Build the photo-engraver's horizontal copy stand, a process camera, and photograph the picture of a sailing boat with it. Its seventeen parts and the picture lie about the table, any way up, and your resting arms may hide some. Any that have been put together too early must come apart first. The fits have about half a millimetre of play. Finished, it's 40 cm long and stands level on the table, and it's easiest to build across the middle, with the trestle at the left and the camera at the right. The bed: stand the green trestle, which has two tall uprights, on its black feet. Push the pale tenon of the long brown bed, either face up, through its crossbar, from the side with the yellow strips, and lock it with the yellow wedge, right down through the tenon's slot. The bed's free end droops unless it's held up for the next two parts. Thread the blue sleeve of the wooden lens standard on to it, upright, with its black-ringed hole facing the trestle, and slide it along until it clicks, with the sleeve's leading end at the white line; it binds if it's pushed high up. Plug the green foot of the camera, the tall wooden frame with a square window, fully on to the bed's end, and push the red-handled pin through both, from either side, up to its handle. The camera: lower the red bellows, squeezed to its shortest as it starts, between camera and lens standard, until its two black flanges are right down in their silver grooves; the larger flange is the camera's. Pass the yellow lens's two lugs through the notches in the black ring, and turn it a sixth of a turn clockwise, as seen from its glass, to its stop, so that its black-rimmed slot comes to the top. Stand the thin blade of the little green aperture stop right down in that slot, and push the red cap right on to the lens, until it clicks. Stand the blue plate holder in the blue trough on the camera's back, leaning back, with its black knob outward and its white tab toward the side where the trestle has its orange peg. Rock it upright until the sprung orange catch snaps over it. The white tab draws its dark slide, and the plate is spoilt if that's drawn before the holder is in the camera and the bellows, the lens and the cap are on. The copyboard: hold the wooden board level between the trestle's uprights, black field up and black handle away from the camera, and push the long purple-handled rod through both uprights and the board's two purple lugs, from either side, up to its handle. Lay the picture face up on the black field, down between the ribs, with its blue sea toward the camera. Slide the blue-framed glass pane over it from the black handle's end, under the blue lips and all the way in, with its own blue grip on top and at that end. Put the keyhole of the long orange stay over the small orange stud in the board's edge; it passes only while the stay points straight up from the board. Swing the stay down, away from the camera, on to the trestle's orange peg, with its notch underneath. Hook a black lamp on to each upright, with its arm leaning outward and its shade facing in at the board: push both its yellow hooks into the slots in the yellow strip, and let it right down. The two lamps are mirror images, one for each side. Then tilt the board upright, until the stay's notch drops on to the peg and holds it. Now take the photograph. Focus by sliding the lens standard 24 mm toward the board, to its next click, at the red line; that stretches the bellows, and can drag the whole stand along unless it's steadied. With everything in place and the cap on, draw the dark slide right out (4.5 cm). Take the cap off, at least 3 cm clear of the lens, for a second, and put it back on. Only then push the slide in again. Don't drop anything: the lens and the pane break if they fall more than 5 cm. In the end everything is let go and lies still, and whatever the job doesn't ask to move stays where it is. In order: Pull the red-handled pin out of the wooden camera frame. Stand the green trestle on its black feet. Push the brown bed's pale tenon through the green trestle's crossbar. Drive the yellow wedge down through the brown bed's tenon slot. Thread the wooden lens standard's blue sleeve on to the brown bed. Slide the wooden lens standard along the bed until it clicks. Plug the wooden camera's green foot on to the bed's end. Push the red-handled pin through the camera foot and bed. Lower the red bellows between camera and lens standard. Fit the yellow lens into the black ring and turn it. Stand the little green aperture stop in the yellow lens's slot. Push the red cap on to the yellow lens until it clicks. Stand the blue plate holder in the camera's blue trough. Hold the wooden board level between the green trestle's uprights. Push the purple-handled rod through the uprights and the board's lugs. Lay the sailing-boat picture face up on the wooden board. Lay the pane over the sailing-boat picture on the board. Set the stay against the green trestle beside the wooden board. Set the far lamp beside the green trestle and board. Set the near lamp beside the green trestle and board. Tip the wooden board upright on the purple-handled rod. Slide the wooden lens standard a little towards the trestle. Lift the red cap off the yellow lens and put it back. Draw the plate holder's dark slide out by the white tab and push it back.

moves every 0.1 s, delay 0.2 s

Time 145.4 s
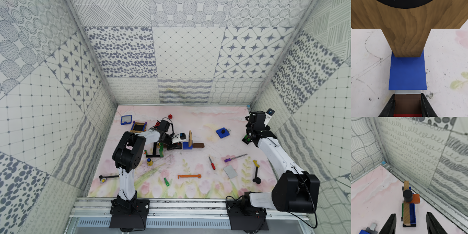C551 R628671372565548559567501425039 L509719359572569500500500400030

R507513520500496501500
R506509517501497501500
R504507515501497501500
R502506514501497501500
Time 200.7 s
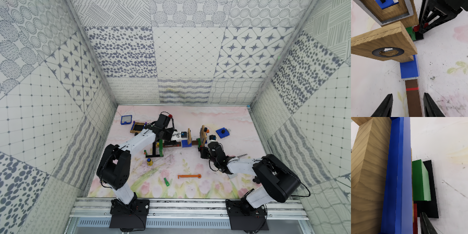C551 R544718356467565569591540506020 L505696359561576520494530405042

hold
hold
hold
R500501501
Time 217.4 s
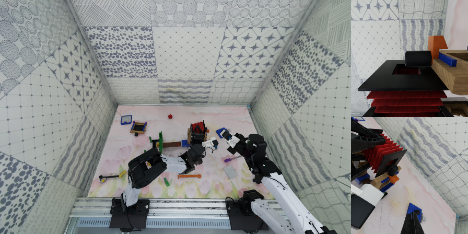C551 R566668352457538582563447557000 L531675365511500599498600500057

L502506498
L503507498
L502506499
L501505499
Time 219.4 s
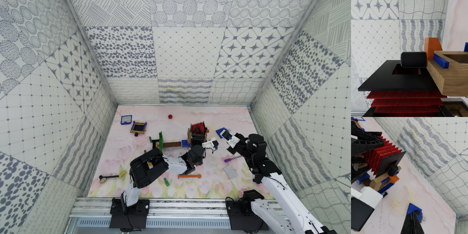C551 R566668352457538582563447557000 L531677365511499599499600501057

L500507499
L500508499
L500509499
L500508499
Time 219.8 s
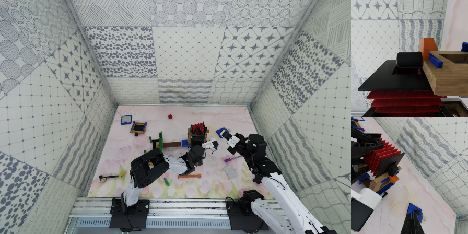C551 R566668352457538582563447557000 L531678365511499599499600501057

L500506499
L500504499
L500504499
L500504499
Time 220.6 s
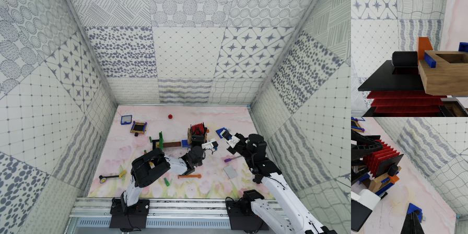C551 R566668352457538582563447557000 L531679365511499599500600501057

L501504500
L501503500
L501503500
L501503500
L501503500
L501503500
L501503500
L500503500
L500502500
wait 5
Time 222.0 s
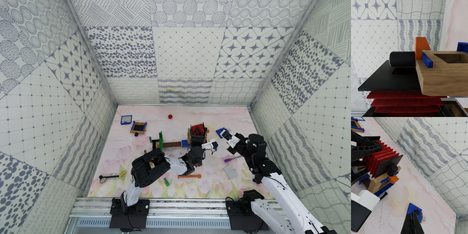C551 R566668352457538582563447557000 L531680364511500599498600500057

L500496500
L499495500
L499495501
L499496501
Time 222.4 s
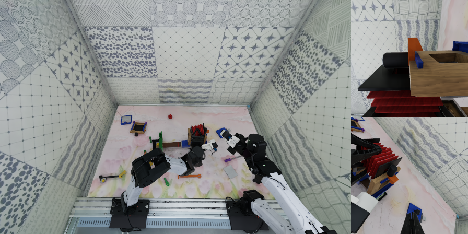C551 R566668352458538582563447557000 L531681364512501599497600500057

L499496501
L499497501
L498498502
L498499502
L498500502
L498500502
L498500502
L498501502
L498502502
L498502502
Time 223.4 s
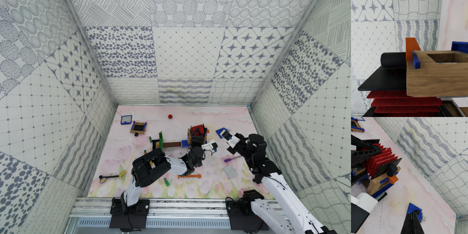C551 R566668352458538582563447557000 L531682364511501599497600500057

L498502502
L498501502
L498500502
L498499502
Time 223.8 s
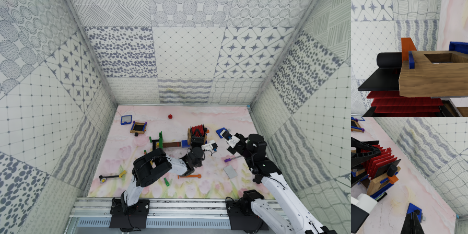C551 R566668352458538582563447557000 L531683364511501599497600500057

L498499502
L499499501
hold
hold
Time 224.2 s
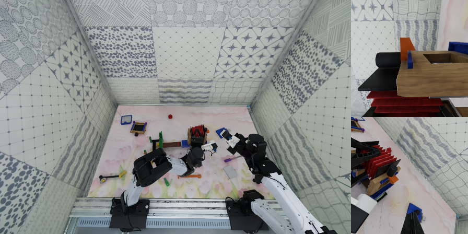C551 R566668352458538582563447557000 L531683364511500599498600500057

hold
L500502500
L500505500
L500504500
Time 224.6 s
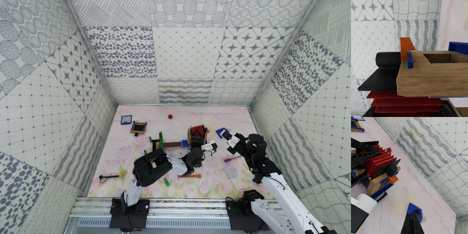C551 R566668352458538582563447557000 L531683364511500599498600500057

L500506500
L500507500
L501508500
L501510500
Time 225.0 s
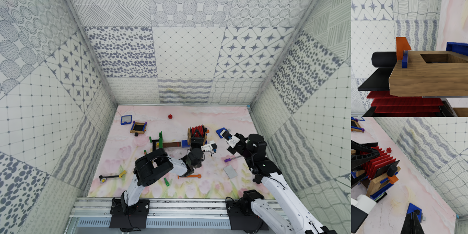C551 R566668352458538582563447557000 L531685364511500599499600501057

L500509500
L500507500
L500507500501500500514
L500509501
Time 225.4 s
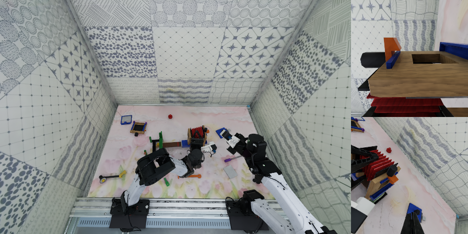C551 R566668352458538582563447557000 L531687364511500599499600500057

L500508501
L500508501500501500490
L500506501501500500490
L500505501501500500494
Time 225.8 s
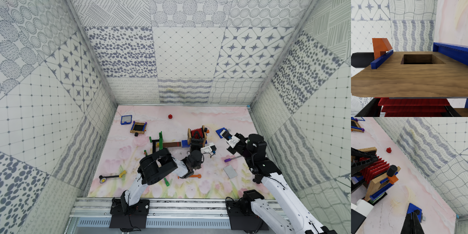C551 R566668352458538582563447557000 L531690364512499599498600501066

L500506501
L500507501
L500507501
L500506501
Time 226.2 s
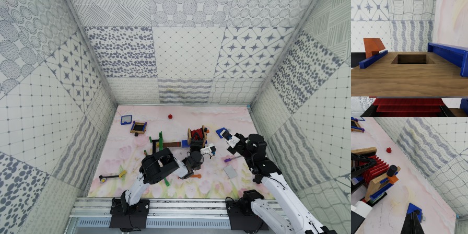C551 R566668352458538582563447557000 L532692364512498599499600502060

L500504501499500501500
L500504501
L500504501
L500504501
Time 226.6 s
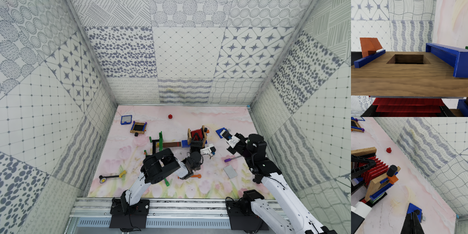C551 R566668352458538582563447557000 L532693364512498599500600502060

L500504501
L500504501
L500504501
L500503501
L499502501
L499502501
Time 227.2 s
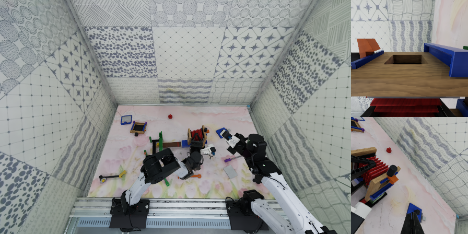C551 R566668352458538582563447557000 L532694364512498599499600502060

L499502501
L499502501
L499502501
L499502501
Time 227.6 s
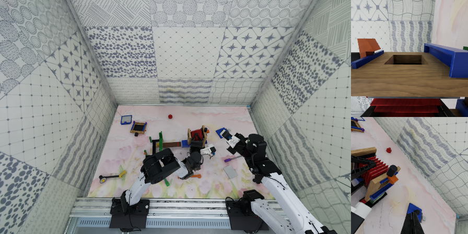C551 R566668352458538582563447557000 L532694364512499599500600502060

L499502501
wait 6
L500500500
L500499499
L500498499500500500500
L500498498
L500498498
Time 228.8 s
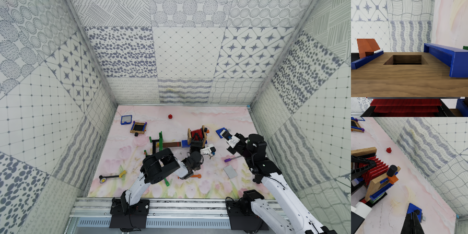C551 R566668352458538582563447557000 L532694364512499599499600501060

L500498499
L500498498
L500498499
L500498499500500499516
L500498499500500499516
L500496498501500498508
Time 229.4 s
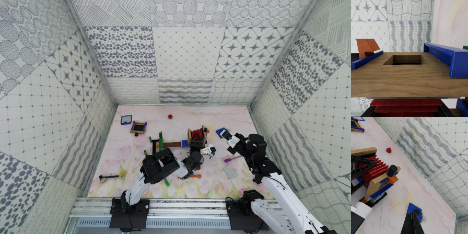C551 R566668352458538582563447557000 L532694364512500599497600500067

L500491498502500495500
L500491498502500495500
L500492498502500495500
L498493490502500495500
L496496482502499495500
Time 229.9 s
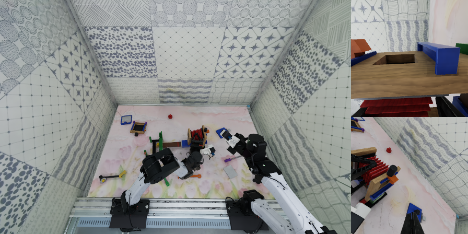C551 R566668352458538582563447557000 L531695364512501599496600499076

L500499471497501493500
L506500463494504490500
L512496470487507483500
L515491482481509477500
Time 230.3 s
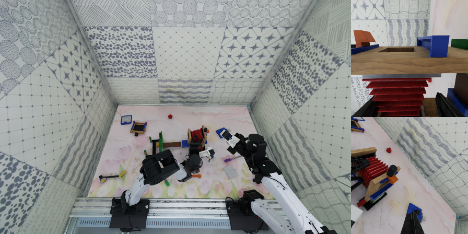C551 R566668352458538582563447557000 L530696357513502599501600498076

R499500499500500501539 L510489490476507473500
R498500499499499501539 L505491490472505472500
R493501501496498505525 L499496486469502473500
R488502502492497508500 L493499483467500474500
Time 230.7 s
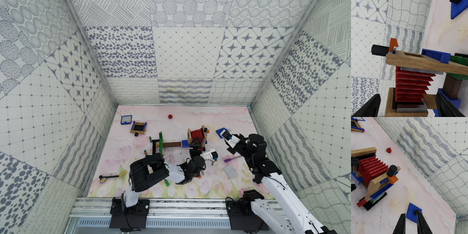C551 R566668352458538582563447557038 L533689351523515596526594480076

R479504507486494514500 L483501478465496475500
R472505509481492518500 L476502474464493476500
R466507511477491521500 L466503469462489477500
R463509511474491522500 L458503465461485478500
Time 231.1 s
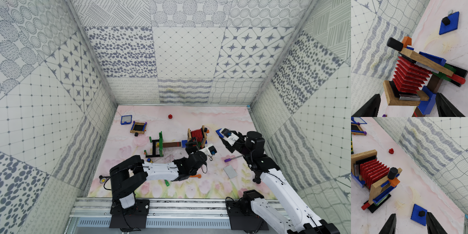C551 R563669356453542578567460562039 L530684346529535589551573454076

R466509509476491520500 L448503459461480480500
R469510507479492517500 L441503455460477481500
R477508503484494512500 L434504450461473484500
R482506501489495509500 L429504447461471486500
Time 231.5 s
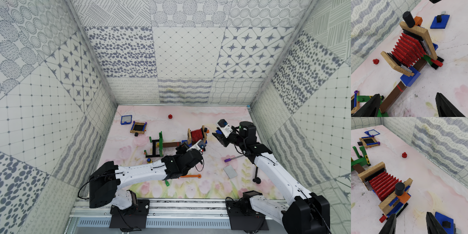C551 R555673362441548565569488571039 L517680335528557577574538444076

R487502498493495506500 L433505452464470487500
R490500496496496504500 L438506457466469487500
R492499496498496503500 L451517479468467487500
R493500495498496502500 L461526499470465486500
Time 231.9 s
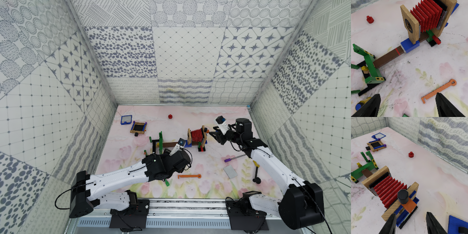C551 R552674364437550560568498573039 L498678322523576561592504460076

R493500495498496502500 L467533510471463487500
R493500496499496501500 L470536509471464487500
R494500496499497501500 L471538504470465487475
R496501497 L471537500471465486475
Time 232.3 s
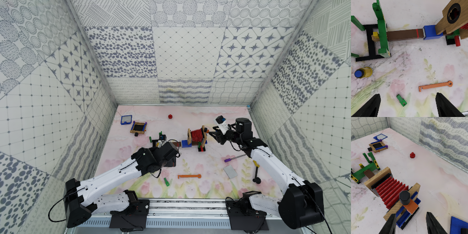C551 R552674363436549559567500574039 L486683327515587547598482502076

R498501498 L472533497472465484487
L473531496472465484500
L475527495473464483500
L478525494474464482500
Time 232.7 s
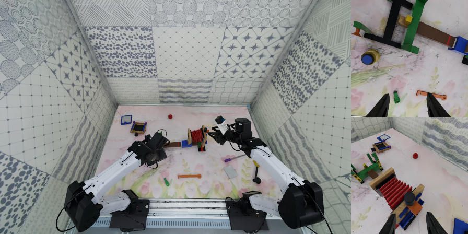C551 R550674362434549557566501575039 L476692330515594530584472546051

L479523491474464481500
L481520491475463480500
L482517492475463479500
L484515491476463478500
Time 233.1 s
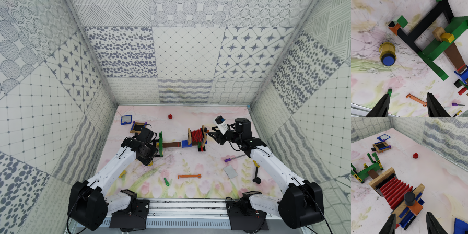C551 R550674362434549557566501575039 L466698332522596518552473581051

L484513491477464478500
L485511491478464477500
L487509491480469479500
L490507491482473481500
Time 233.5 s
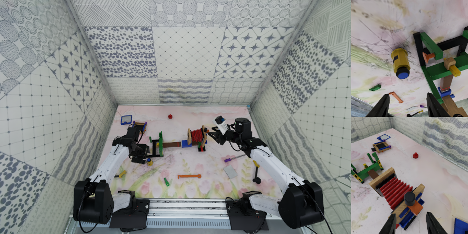C551 R550674362434549557566501575039 L457702334536592514509482598051

L494506491486481486500
L497505490488487489500
L501504490491494492500
L503504490492497494500
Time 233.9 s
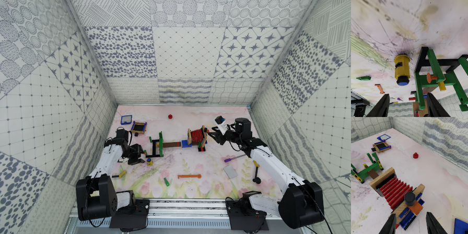C551 R550674362434549557566501575039 L452703334544588516482492598051

L505504489493500496500
L505504489493500496500
L504504490493500497500
L504504490493500497500
